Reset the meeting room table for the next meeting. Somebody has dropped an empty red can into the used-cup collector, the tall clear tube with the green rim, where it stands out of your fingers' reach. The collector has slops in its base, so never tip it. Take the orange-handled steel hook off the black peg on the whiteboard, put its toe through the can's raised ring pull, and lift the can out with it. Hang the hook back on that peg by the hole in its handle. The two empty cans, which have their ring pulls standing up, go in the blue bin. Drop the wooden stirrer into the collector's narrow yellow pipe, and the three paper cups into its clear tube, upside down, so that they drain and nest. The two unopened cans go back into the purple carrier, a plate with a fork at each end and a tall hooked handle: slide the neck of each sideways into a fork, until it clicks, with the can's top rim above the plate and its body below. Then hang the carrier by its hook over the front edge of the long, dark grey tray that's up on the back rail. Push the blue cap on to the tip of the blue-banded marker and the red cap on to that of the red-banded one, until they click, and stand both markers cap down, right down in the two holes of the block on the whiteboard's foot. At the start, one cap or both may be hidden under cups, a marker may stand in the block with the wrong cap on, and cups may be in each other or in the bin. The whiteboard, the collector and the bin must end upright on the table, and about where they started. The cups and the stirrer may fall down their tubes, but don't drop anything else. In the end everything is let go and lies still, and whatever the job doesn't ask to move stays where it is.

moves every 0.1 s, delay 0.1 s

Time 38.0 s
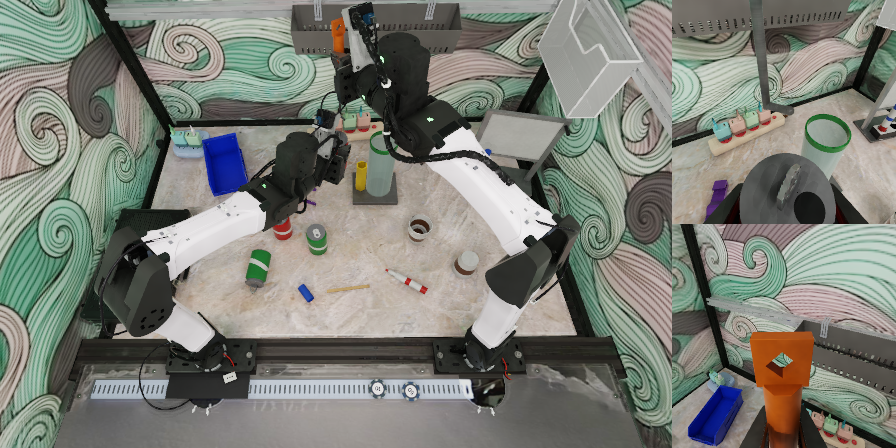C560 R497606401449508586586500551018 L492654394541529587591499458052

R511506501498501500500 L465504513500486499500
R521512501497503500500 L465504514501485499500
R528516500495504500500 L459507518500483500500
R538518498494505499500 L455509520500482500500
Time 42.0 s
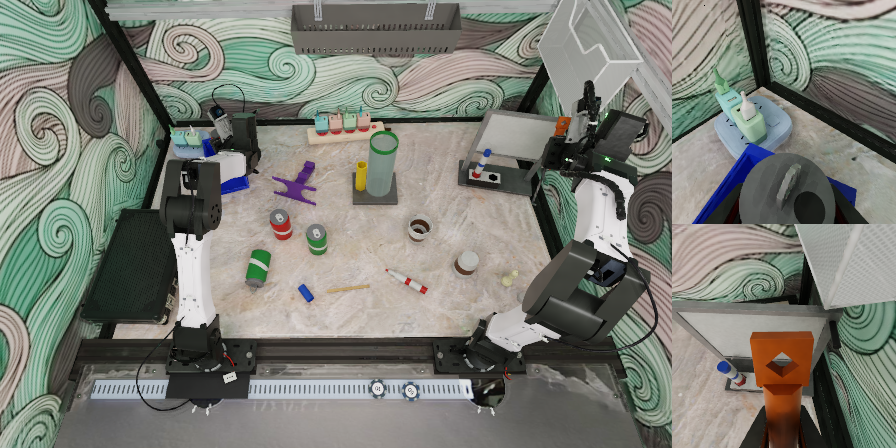C560 R622661391513557581599502483018 L405699442437536569575503566052

R522519499494502500500 L494506495499497502500
R520519503495502500500 L494507494499497502500
R522521504495502500500 L495507494498497501500
R521520503495502500500 L496507495498498501500
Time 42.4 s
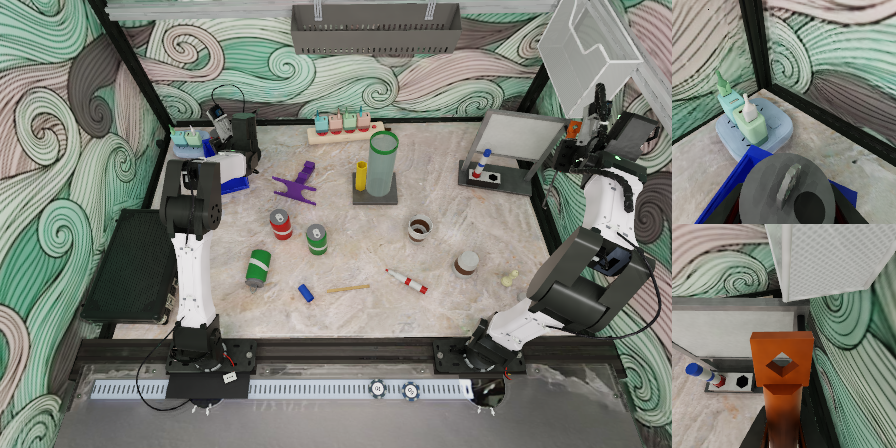C560 R629665392515560579598502480018 L404700441436535568574504567052

R514517504496501500500 L497505497
R507513507497499499500 L498504498
R504513507497499499500 L500503499
R504514506497499499500
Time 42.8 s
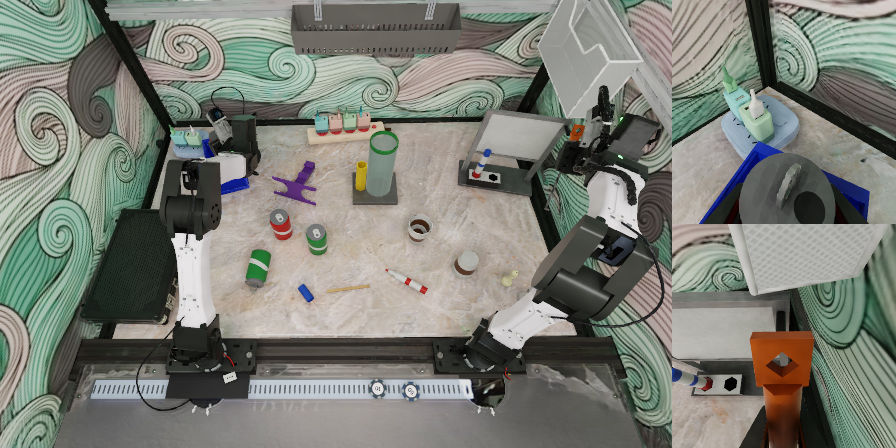C560 R632668394516561577598502478018 L403701440435535567573505568052

R502514506497499500500
R501513506497499500500
R500513507497499500500
R500513506497499500500
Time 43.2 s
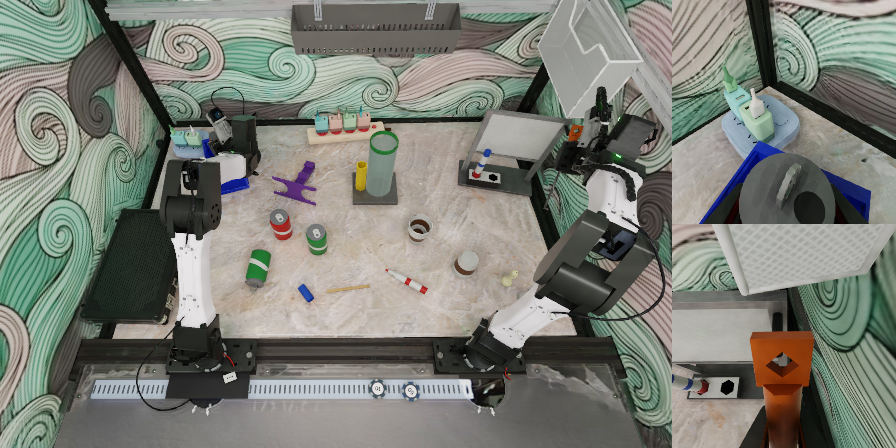C560 R633670396515562577598502479018 L403701440435535567573505568052

R500511504497499500500
R500509502497499500500
R501508500497499499500
R500508500497499499500
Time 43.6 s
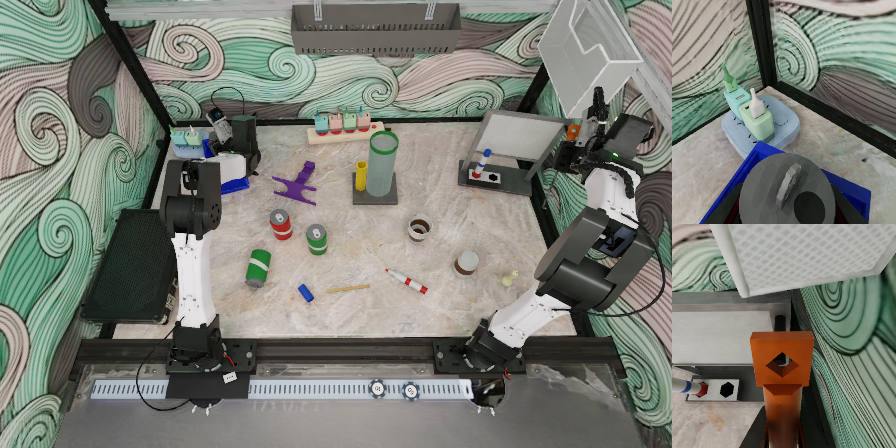C560 R633671397515562577598502479018 L403701440435535567573505568052

R500509500497500500500
R500509499497500500500
R500508499497499500500
R500506499
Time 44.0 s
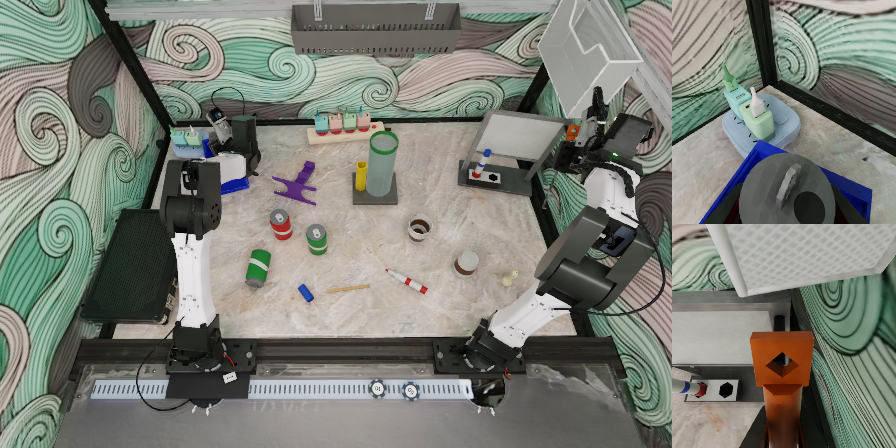C560 R633672397515562577598502479018 L403701440435536567573505568052

R499504499
R499502498
R499502498
R499501498
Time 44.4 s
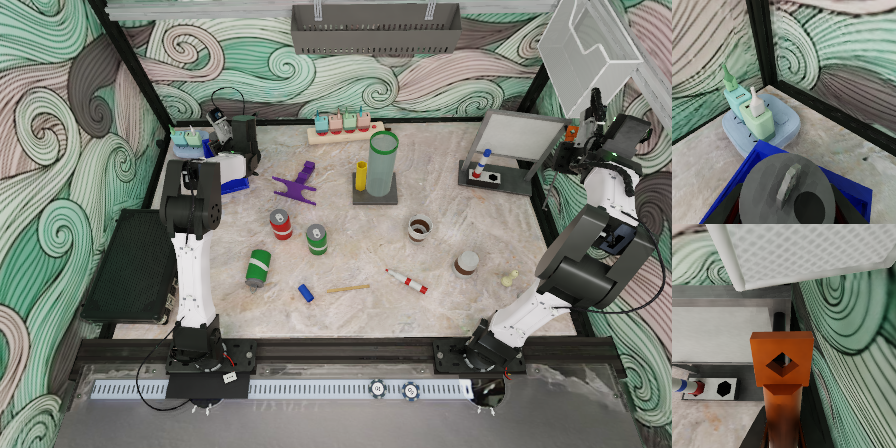C560 R633672397515563576598501480018 L403701440435536567573505568052

hold
hold
hold
hold
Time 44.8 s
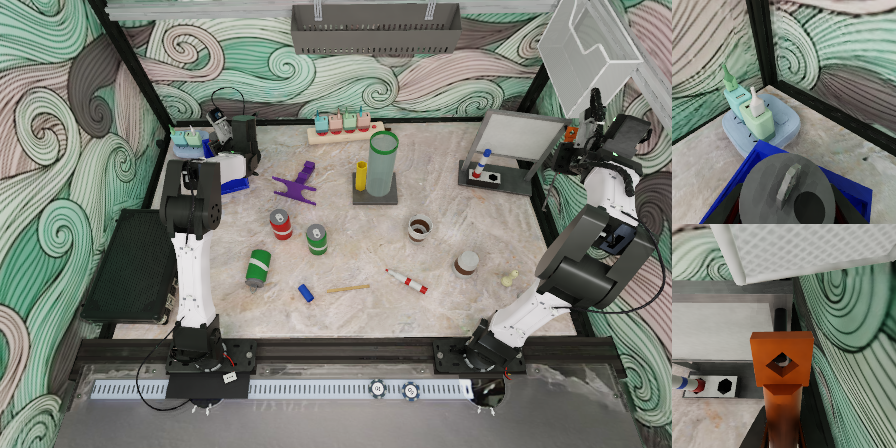C560 R633673397514564576598501480018 L403701440435536567573505568052

hold
R500499502500500498500 L500500501501500500514
R501499503500499496500 L500500501501500500509
R501501503500499496500
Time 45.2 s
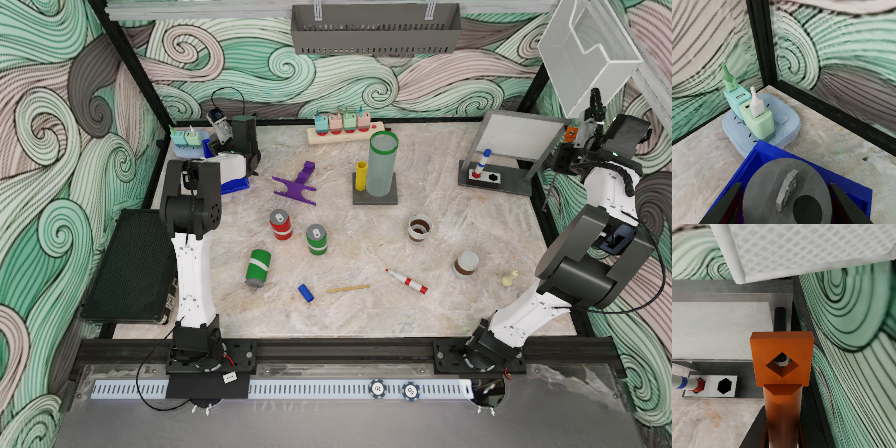C560 R633673397515564575598501480018 L403701440435536567573505568060

R501502503
R501503503 L502492497499500500500
R501505504 L505486493496500500500
R501506504 L507471493497500500500
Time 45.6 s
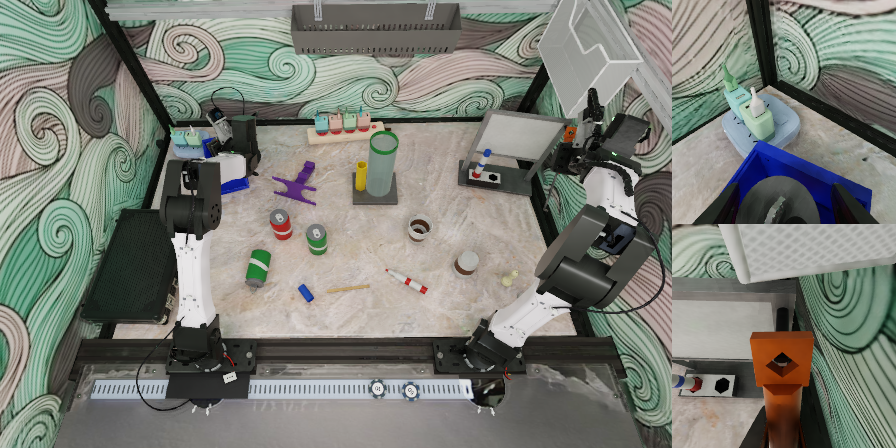C560 R633673397515564575598499481018 L403701440435536566573506568062

R501508504 L508454495500501500500
R501508503 L509447497504501500500
R500508502 L512445487504504499500
R500510502 L515451475502506499500
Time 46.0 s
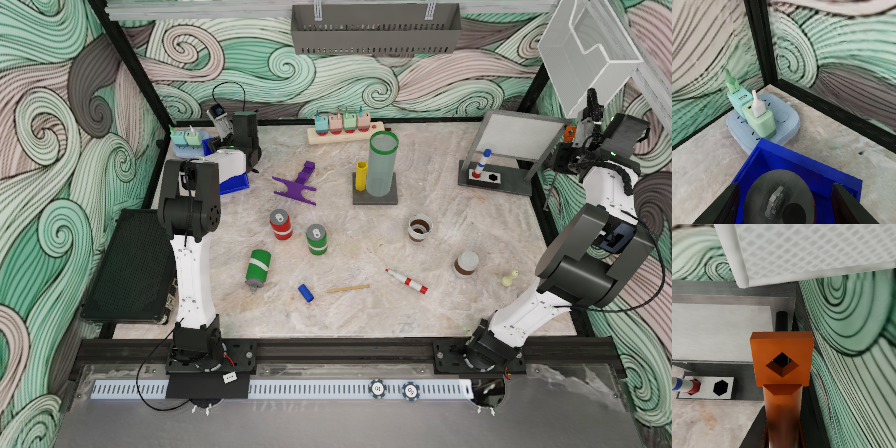C560 R633673398516564576598498481018 L406694439436537567574507567062

R499510501 L512464474500506500500
R499510501 L514479469497507500500
R499509501 L514492465495509500500
R499509501 L515499460493510500500
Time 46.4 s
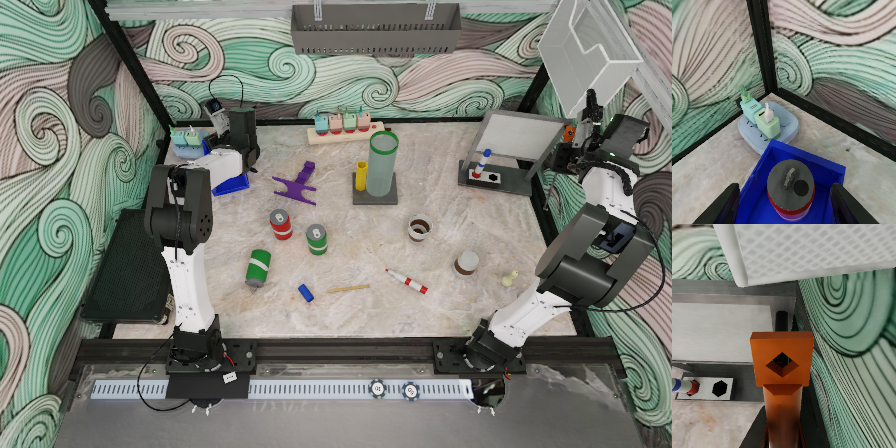C560 R633673398516563576598498481018 L409689429439539569577508564062

R499509501 L517495459494511500500
R499509501 L518489461496511500500
R499507500 L517488462496511500500
R500504501 L517490461496511500505
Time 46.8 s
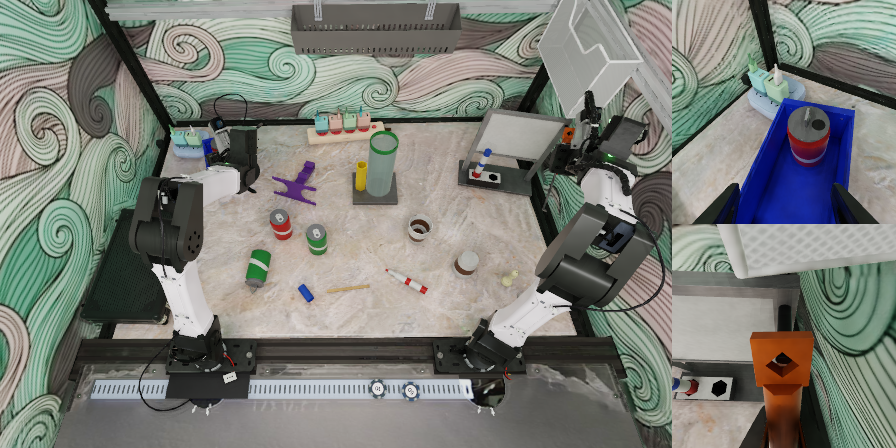C560 R633675398516563576598498481018 L413691415445545570582513556062

L516494460495511500505
L515497459494510500500
L515499458493511500500
L515500456492511500500
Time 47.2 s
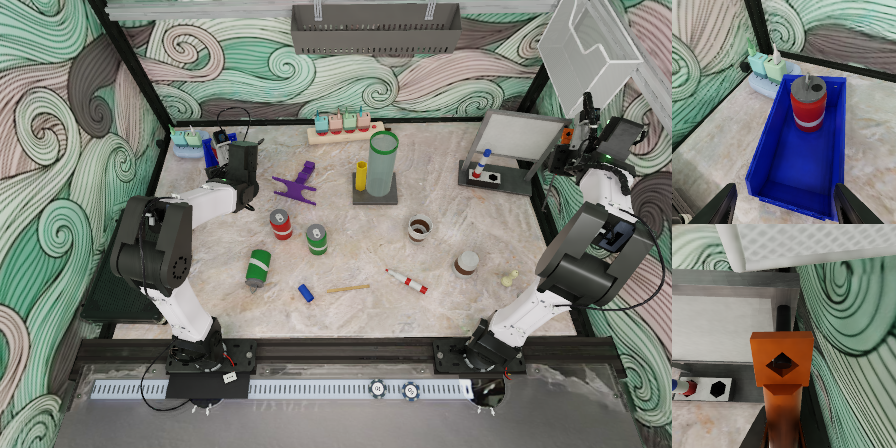C560 R633675398516563576598498481018 L417691403451549573586514548066

L515502455492510500500
L515503455491510500500
L514505454491510501500
L512507453491509501500
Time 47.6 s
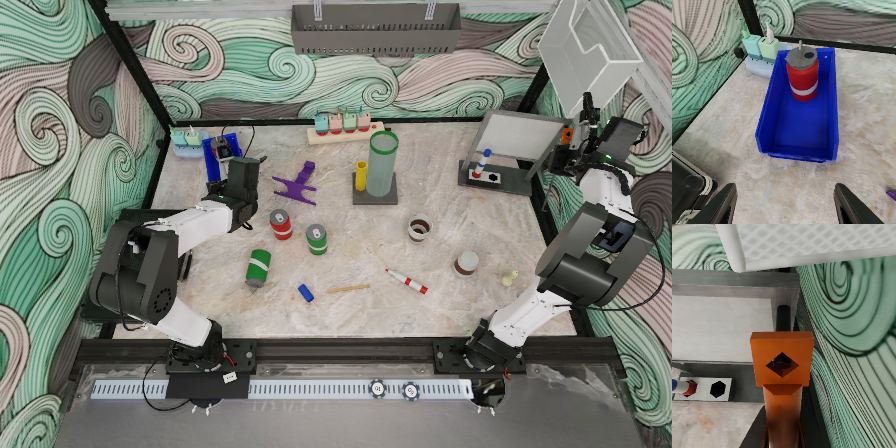C560 R633675398516563576598498481018 L422692390458553573590517539066

L511508451490509501506
L510508451490509500506
L509508451490508500500
L509510450490508500500
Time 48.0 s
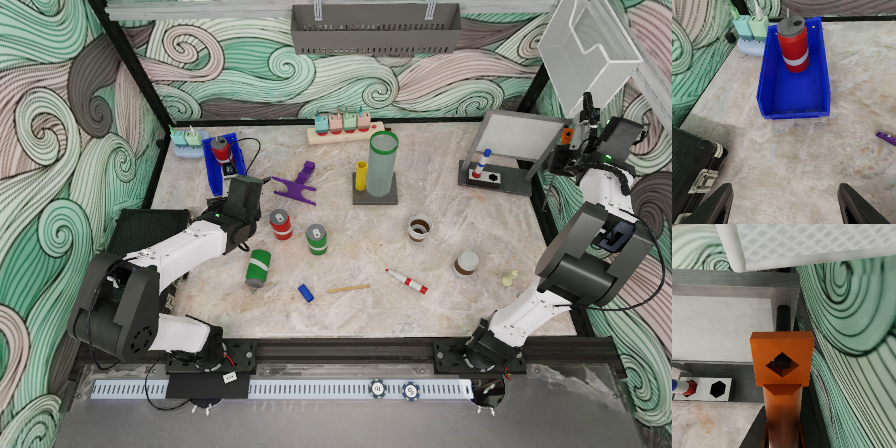C560 R633675398516563576598498481018 L426693377464558573593520529071

L509511449490507500500
L507512449490506500500
L505512448490505500500
L503512447490505500500
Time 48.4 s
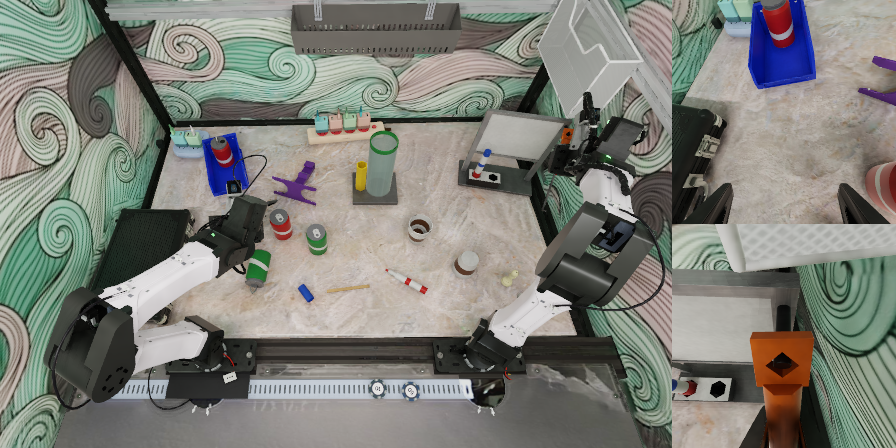C560 R633675398516563576598498481018 L431694364472563573596520520071

L501512449490504501500
L501511449491504501505
L502510448492503501505
L499509454493502501500
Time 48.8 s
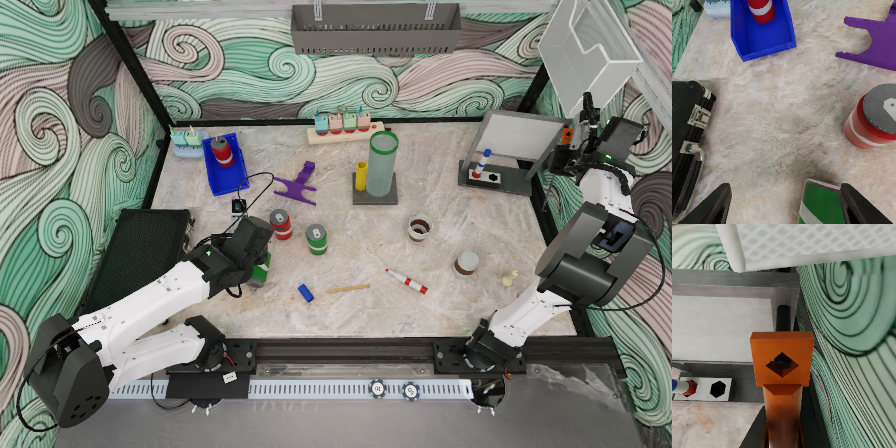C560 R633675398516563576598498481018 L436695352480567571598518511075

L499512456493503501500
L499515459494503501500
L501517461495504501500
L494512473496501502500
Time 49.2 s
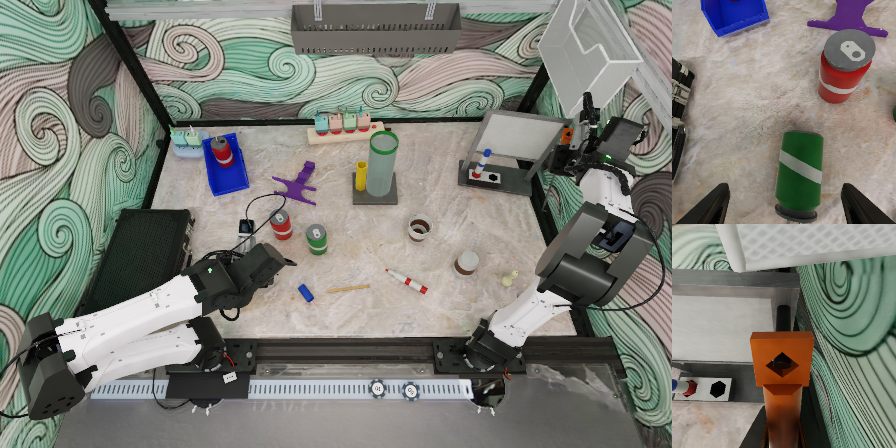C560 R633675398516563576598498481018 L443698338491572569599514498076

L490512480497500503500
L489512484498500504500
L492513483498503505500
L492512485498503506500
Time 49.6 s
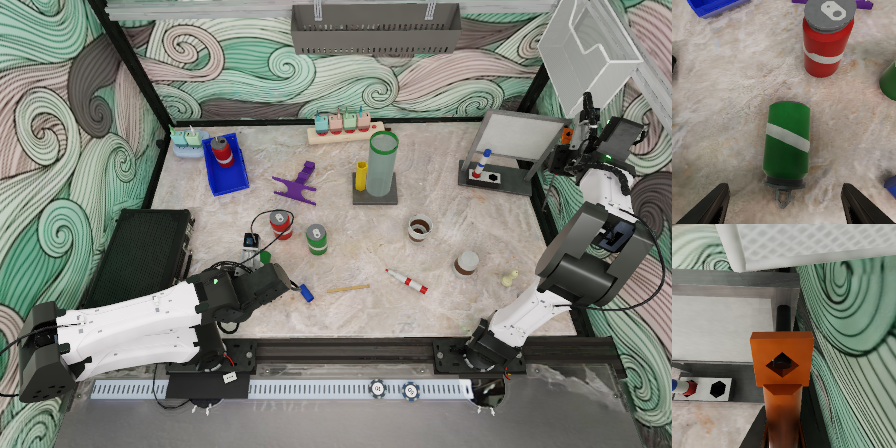C560 R633675398516563576598498481018 L445701333494574567599514494076

L491510488499502506500
L490508490499502506500
L489508491499501506500
L489508492499502506500
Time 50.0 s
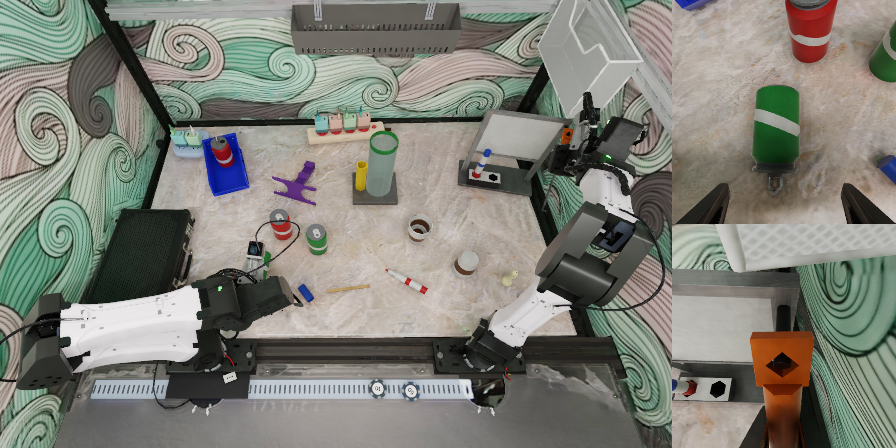C560 R633675398516563576598498481018 L446703330496575566599514490076

L489508491499502506500
L489507492499502506500
L488505495500501506500
L487504497500499506500
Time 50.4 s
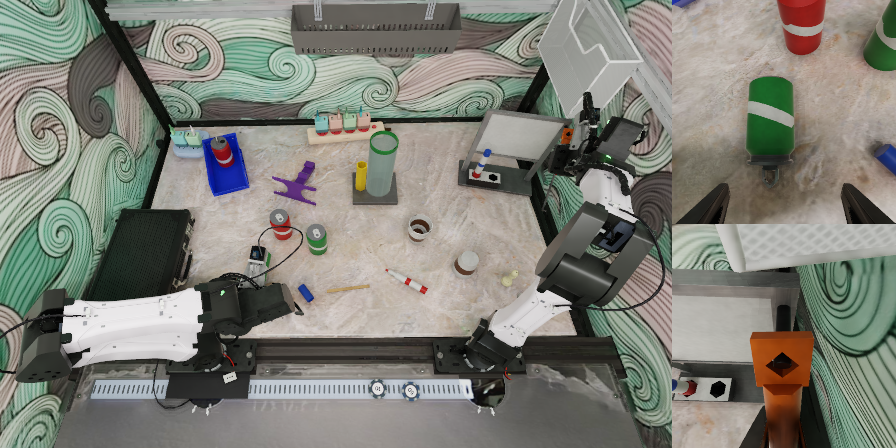C560 R633675398516563576598498481018 L447705329498575566598514487076

L487504498500499506500
L487503498500500505500
L487502498500500505500
L489502498501500505500
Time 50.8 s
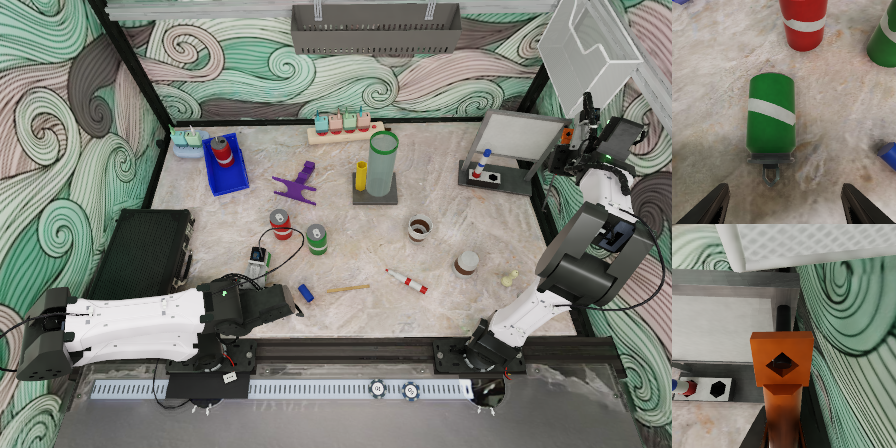C560 R633675398516563576598498481018 L446706328496576565598516487076

L492500499501500504500
L496500500
L498500501
L499500501
